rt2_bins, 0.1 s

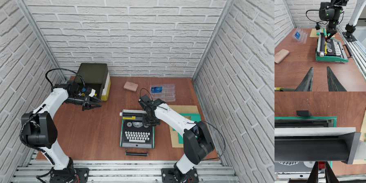R 262 -148 100, 11 -1 -99, -5 -100 0, 12. L 333 156 225, 2 -94 -34, -100 -2 0, 31. Camera -124 -56 905, 63 -1 -78, 0 -100 1

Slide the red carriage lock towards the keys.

0 128 128 128 128 128 128 243 128 128 128 128 128 128 171
